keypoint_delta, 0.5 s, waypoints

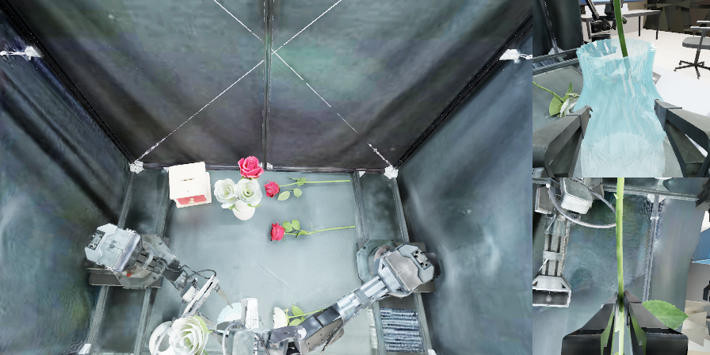R -112 765 -36, -93 37 7, -2 12 -99, 2. L -120 1003 -6, 80 2 -61, -61 1 -80, 61. Camera 1149, 2 90 44, 100 -2 0

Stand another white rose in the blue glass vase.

R482589496514531498514530507 L500500500
